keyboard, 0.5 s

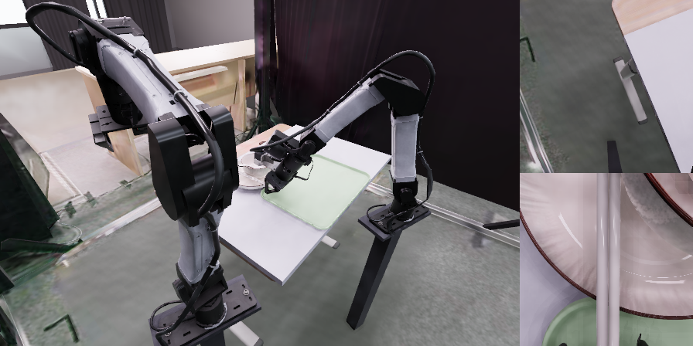R 38 561 734, -41 86 31, 59 0 80, 36. L -276 277 531, -21 88 42, 88 -1 47, 92. Camera 614, 0 56 83, 100 0 0

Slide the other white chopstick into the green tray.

R> s1 x36
